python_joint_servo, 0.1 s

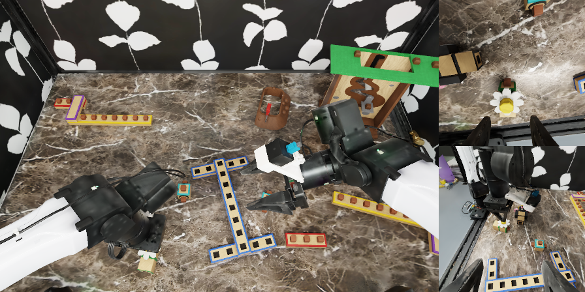R joints 24 76 57 -35 -62 -50, 209 -47 234, -12 92 -37, 99 12 -3, 65. L joints -45 72 51 -64 -4 -35, 156 162 106, 11 -2 -99, -16 -99 0, 44. Camera 1 5 712, 53 1 -85, 0 -100 -1
right.servo_j([0.426, 1.328, 0.988, -0.619, -1.089, -0.879])
right.gripper.move(0.065)
left.servo_j([-0.784, 1.258, 0.895, -1.112, -0.070, -0.619])
left.gripper.move(0.044)

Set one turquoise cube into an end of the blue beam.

left.servo_j([-0.860, 1.256, 0.862, -0.929, -0.244, -0.726])
left.gripper.move(0.045)
